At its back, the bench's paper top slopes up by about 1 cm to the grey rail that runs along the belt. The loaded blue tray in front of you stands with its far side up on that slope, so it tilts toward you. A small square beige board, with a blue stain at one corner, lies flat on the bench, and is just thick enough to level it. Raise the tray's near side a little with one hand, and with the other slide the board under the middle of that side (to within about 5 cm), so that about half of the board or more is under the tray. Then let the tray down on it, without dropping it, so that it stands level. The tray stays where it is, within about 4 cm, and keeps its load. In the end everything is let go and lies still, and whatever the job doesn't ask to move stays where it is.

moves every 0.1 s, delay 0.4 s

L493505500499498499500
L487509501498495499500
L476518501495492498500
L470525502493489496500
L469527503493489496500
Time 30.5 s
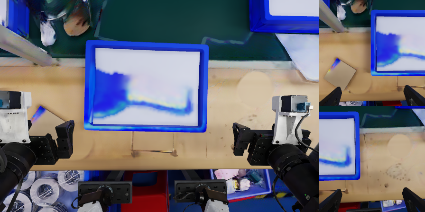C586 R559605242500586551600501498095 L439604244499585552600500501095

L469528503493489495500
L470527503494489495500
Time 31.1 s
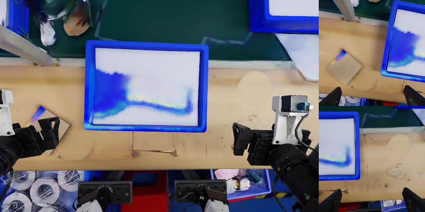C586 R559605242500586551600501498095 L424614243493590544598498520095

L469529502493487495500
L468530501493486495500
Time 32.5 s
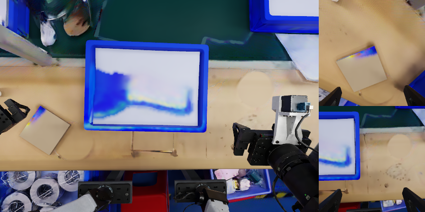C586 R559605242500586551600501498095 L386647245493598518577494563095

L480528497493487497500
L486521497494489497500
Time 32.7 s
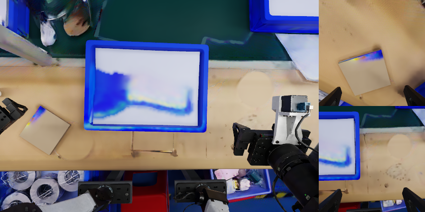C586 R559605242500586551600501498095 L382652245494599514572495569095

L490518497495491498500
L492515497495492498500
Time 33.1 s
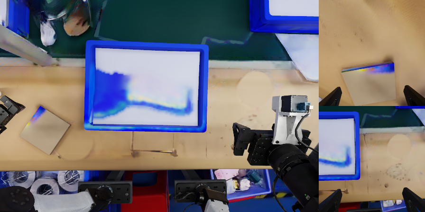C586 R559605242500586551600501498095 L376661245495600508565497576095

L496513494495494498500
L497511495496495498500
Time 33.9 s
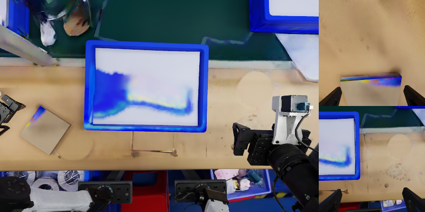C586 R559605242500586551600501498095 L372667246497600504557499582095

L501504494497498498500
L502504494496498498500
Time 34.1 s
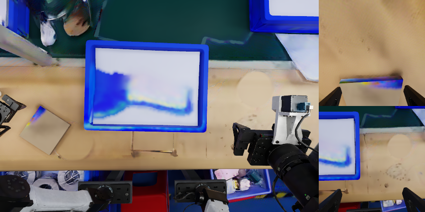C586 R559605242500586551600501498095 L371669246497600503556499583095

L502504494496498498500
L502504494496498498500
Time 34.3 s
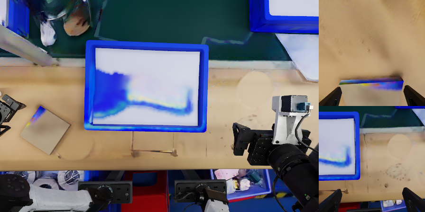C586 R559605242500586551600501498095 L371669246497600503556499583095

L503503494497499498500
L502501495
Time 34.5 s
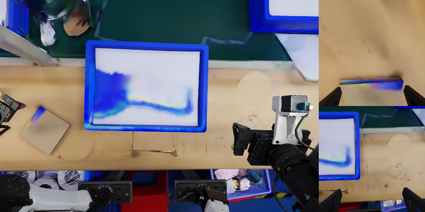C586 R559605242500586551600501498095 L371669246497600503555499583095

L502500497
hold
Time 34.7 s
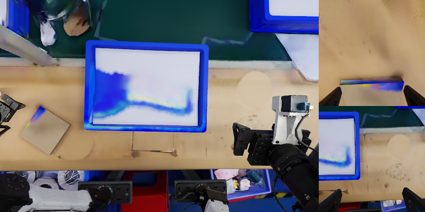C586 R559605242500586551600501498095 L371669246497600502555500584095

hold
hold
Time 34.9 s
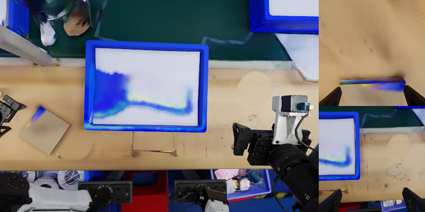C586 R559605242500586551600501498095 L371670245498600501554500584095

hold
L501507499
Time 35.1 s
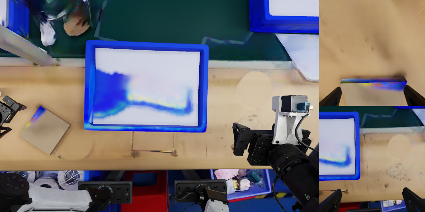C586 R559605242500586551600501498095 L371670244498600500554501584095

L502515497
L502523495501501501500
L501525494502501502500
L501519495503500503500
L502511496503499503500
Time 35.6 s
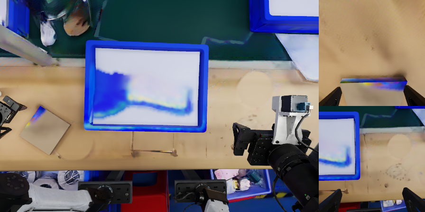C586 R559605242500586551600501498095 L372671244499600500554501584095

L507503496503499502500
L510496495
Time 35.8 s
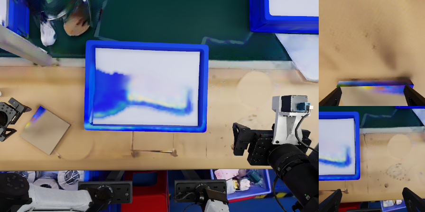C586 R559605242500586551600501498095 L374675242501600498554501584095

L518495490502496501500
L523494486502493501500
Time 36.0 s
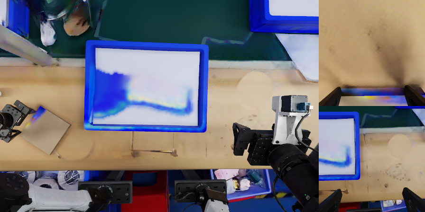C586 R559605242500586551600501498095 L374680241500600498554502584095

L532493479502490500500
L537493478502489501500
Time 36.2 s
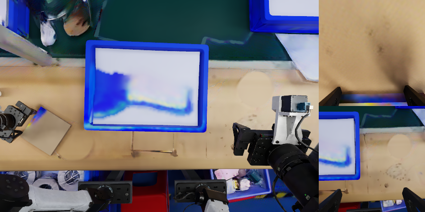C586 R559605242500586551600501498095 L374681240499600499553502585095

L530492485503491501500
L530493486503491501500
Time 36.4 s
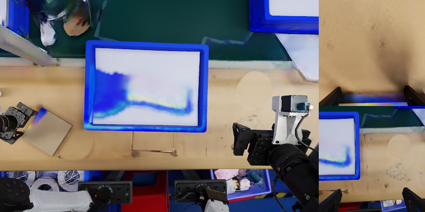C586 R559605242500586551600501498095 L376681239498600500551502586095

L529492486504490502500
L527493487503491501500
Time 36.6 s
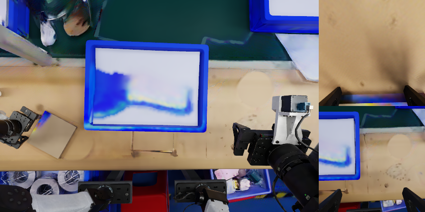C586 R559605242500586551600501498095 L381681234498600499547502588095

L531493485503490501500
L533494485503489501500
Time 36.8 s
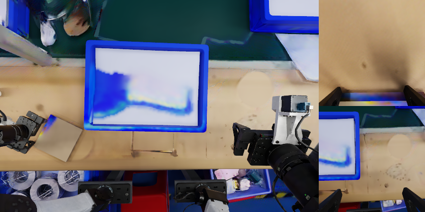C586 R559605242500586551600501498095 L387680230498600498542502591095

L530495486503491500500
L534496485502490499500
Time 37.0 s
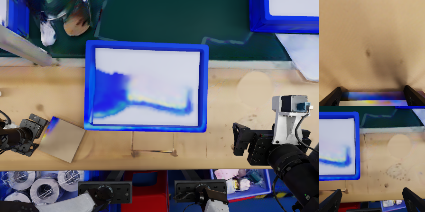C586 R559605242500586551600501498095 L392680227497600498537503593095

L535496486503489500500
L533497487502491499500
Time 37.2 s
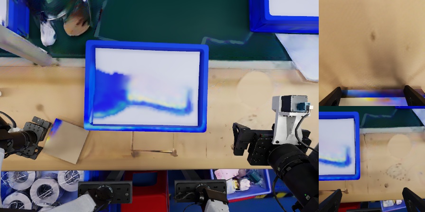C586 R559605242500586551600501498095 L395679224496600499533502595095

L536497486502490499500
L538498486502488499500
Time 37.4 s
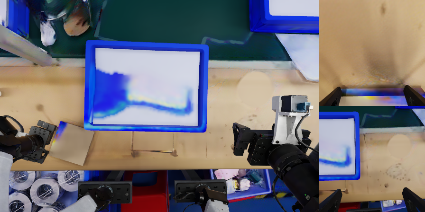C586 R559605242500586551600501498095 L400679222496600499528502596095

L535500486502490498500
L538501483499489497500
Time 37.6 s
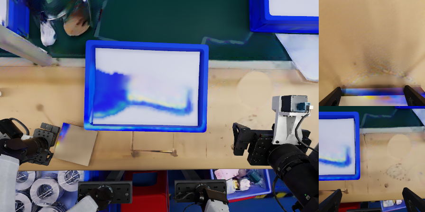C586 R559605242500586551600501498095 L405678219495600499524502597095

L538501481498488496500
L541502478497489495500
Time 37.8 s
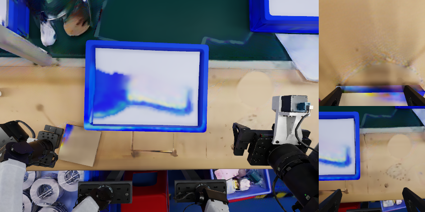C586 R559605242500586551600501498095 L409678218494600500520501598095

L545501476497488496500
L548502478498487496500
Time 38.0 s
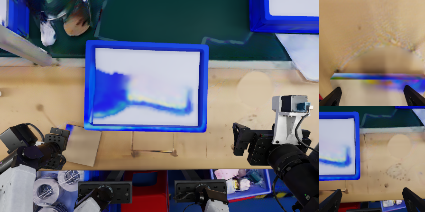C586 R559605242500586551600501498095 L413678217494600500516501599095

L537501483498490497500
L537502486498493498500
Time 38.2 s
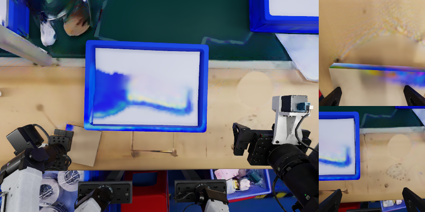C586 R559605242500586551600501498095 L418678215495600500512501599095

L538502489499495498500
L546502490500497499500
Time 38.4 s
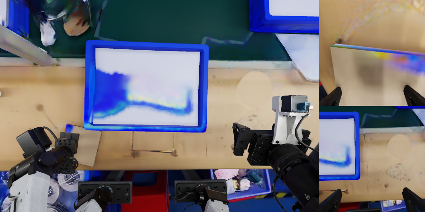C586 R559605242500586551600501498095 L425678213496600499508501600095

L547502487499495499500
L546502487499493499500
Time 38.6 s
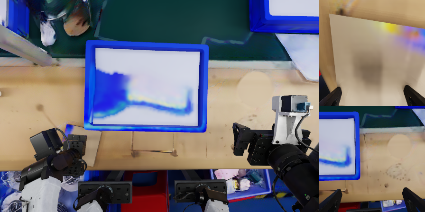C586 R559605242500586551600501498095 L431678211497600498503502600095

L544502487498492499500
R496505496498493498500 L543500493500492498500
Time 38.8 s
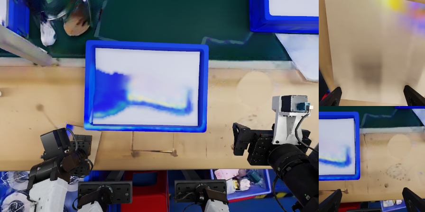C586 R559605242500586551600501498095 L439678211496600499505501600095

R492510491496486497500 L543498499502492498500
R491510491496485497500 L531498501502492498500
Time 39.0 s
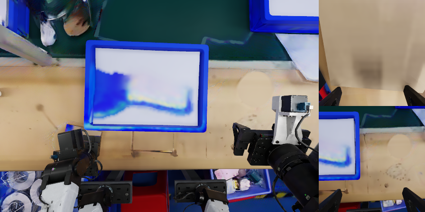C586 R559605242500586551600501498095 L446678210496600499507502600095

R484514484496483497500 L529498504503493498500
R477518477496482497500 L529497506503494497500
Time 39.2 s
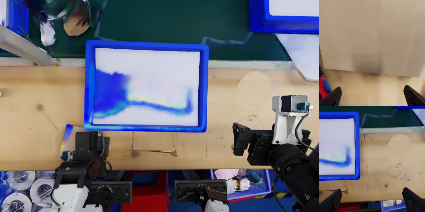C586 R559606242500586550600501498095 L452678210496600499507502600095

R473521473496481497500 L533497506504496497500
R472521474497480496500 L529497505503497497500
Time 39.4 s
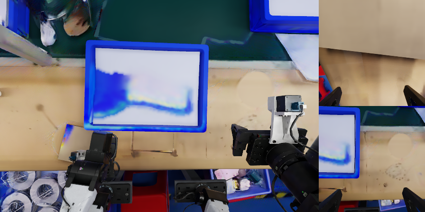C586 R559608241499588547600499505095 L460678209496600498506502600095

R473522475497480496500 L525498503502498497500
R473524476497481496500 L521498501
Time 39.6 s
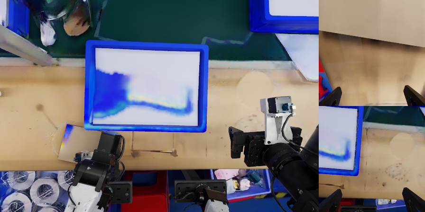C586 R556612238497590544599498513095 L464678209496600499504501600095

R474525476496482496500 L517498500501500498500
R475525477497482495500 L513498500
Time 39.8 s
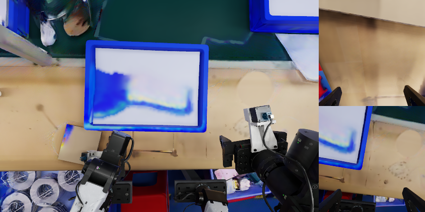C586 R552616233494591542597497522095 L468677210497600500504500600095

R476524478497483495500 L511499500501501498500
R476524478497483495500 L507493500
